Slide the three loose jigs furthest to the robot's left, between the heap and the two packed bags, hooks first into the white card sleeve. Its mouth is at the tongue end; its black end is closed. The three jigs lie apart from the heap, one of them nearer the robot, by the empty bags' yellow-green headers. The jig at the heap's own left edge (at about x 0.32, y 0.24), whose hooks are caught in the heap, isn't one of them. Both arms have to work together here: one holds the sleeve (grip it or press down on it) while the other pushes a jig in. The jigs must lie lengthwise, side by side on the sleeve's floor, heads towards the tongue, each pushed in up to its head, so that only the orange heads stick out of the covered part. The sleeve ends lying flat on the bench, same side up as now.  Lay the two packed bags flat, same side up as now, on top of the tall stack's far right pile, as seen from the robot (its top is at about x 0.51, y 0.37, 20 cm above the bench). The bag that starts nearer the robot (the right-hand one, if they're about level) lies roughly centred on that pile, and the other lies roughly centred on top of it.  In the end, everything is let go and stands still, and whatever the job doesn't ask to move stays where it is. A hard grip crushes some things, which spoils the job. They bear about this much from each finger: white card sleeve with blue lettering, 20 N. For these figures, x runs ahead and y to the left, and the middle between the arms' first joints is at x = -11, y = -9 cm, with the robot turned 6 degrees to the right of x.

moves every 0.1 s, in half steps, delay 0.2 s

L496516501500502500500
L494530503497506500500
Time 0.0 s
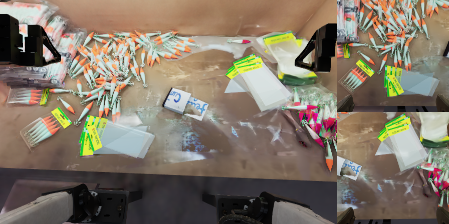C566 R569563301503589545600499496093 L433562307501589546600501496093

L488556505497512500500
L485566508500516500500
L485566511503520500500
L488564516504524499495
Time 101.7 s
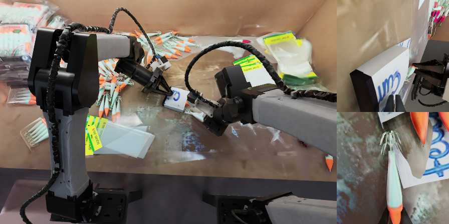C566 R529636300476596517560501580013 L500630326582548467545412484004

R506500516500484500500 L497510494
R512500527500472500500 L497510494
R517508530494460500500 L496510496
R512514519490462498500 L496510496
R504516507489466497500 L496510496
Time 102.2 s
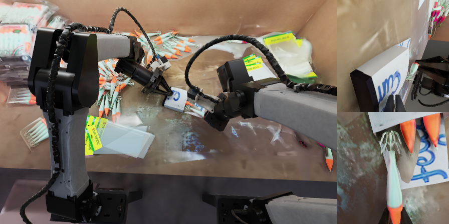C566 R530634305476595519554497584013 L500630326582548467545412484004

R496514490487476495500 L497510494
R494514484486484494500 L497510494
R484516485486492494500 L497510494
R475516490487494495500 L496510496
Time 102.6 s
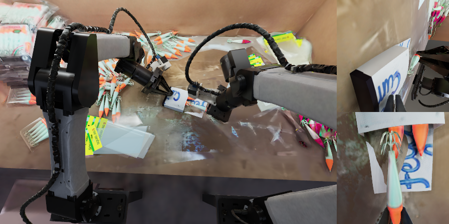C566 R531634310476596515543496590013 L500630326582548467545412484004

R463518496490496495500 L496510496
R450516502492498500500 L496510496
R434516511494498505500 L497510494500502506500
R424512518497498511500 L497510494500502506500
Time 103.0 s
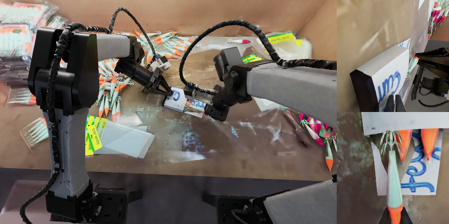C566 R530634309481598511540498592013 L500630326582548468545412484004

R422506525502498514500 L499510493498502507500
R426500529505500517500 L499510490498504507500
R435498532506500516500 L501510489497504508500
R443498530506502516500 L501510489498504507500
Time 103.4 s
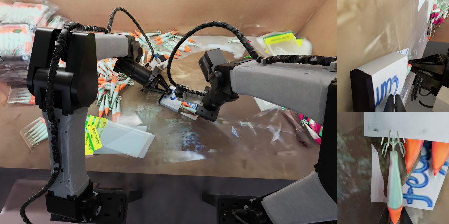C566 R524636309484598506539501592014 L499630327583547469544412484004

R439498534508500517500 L501510489498504507500
R452504519502500514500 L501510489498504507500
R468510510498502510500 L499510487498504507500
R473512506497502508500 L501510489498504507500
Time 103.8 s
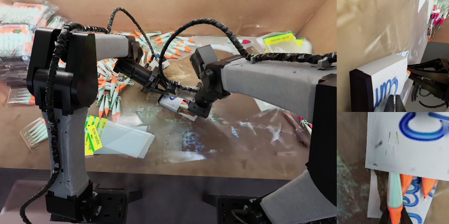C566 R517635313480597510539498592014 L499630327583547469544412484004

R473512503495502507500 L501510489498504507500
R477512502494500505500 L499510487498504507500
R482512501496500504500 L499508487498504507500
R486512497496500504500 L499510487498504507500
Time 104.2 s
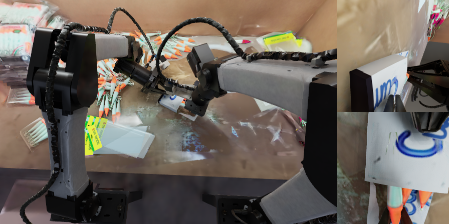C566 R515635314478597511539498592014 L499630327583547469544412484004

R489512494496500504500 L499510487498504507500
R490514495496500504500 L499510487498504507500
R490514495496500504500 L499510487498504507500
R490512495494500503500 L499510487498504507500
R495510494 L499510487498504507500
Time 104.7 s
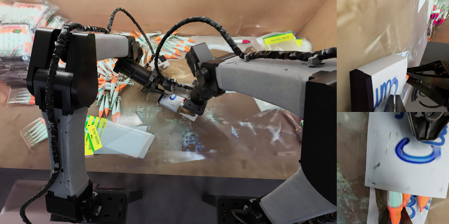C566 R514635315478597511539498592014 L499630327583547469544412484004

R499506496 L499510487498504507500
L501510489498504507500
L499510487498504507500
L499510487498504507500
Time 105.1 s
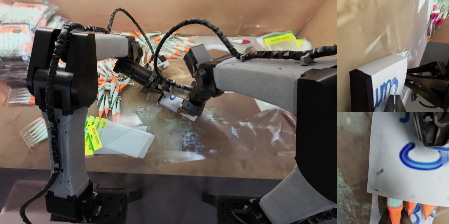C566 R512636314476597510539500592014 L499630327583547469544412484004

L499510487498504507500
R501500499500500500514 L499510487498504507500
L499510487497504508500
L499510487497504508500
R503500497499500499494 L499510487498504507500
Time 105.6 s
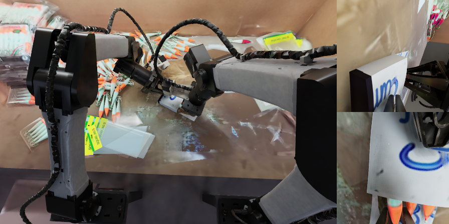C566 R512636314476597510539500592022 L499630327583547469544412484004

R504492496499500499495 L499510487498504507500
R507484496500500500494 L499510487498504507500
R521462497501500501504 L499510487497504508500
R534438496 L499510487497504508500
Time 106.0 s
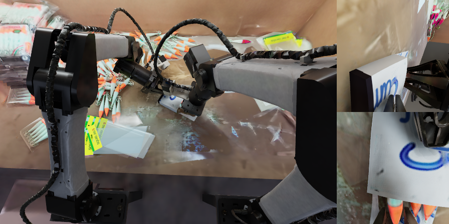C566 R512636314476597509539501592021 L499630327583547469544412484004

R560418497504496504500 L499510487498504507500
R581406499508494506500 L499510487498504507500
R582422495508490506500 L499510487497504508500
R570444488504488504500 L499510487497504508500
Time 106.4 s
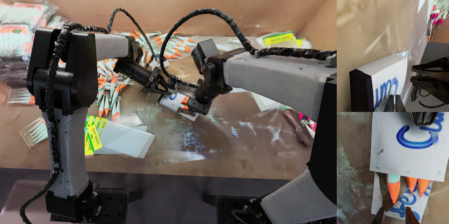C566 R518630313476597509541502591025 L499630327583547469544412484004

R550462484503486503500 L499510487498504507500
R537472485501488504500 L499510487498504507500
R529472490503488503500 L499510487497504508500
R522472494506490503500 L499510487497504508500
